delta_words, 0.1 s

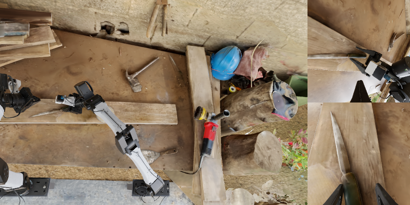R -177 1108 396, -72 69 0, -5 -5 100, 51. L -280 963 362, 50 77 39, 60 -64 49, 0. Camera 1147, 26 89 38, 96 -28 0

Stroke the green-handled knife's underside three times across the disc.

R close 3 L right 0 tipaway 0 open 1
